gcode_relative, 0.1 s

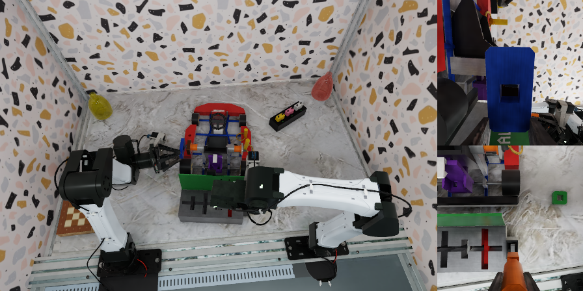R 131 -87 197, 48 -8 -87, -13 -99 2, 19. L 324 136 112, 10 -99 -3, 5 -3 100, 36. Camera -157 17 910, 54 -3 -84, -8 -100 -2

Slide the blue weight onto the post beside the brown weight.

T1 G91 G1 X0.0 Y0.0 Z0.0 A0.0 B0.0 C0.0 S5.4
T2 G91 G1 X-0.1 Y-0.3 Z0.3 A0.0 B0.0 C0.0 S24.8
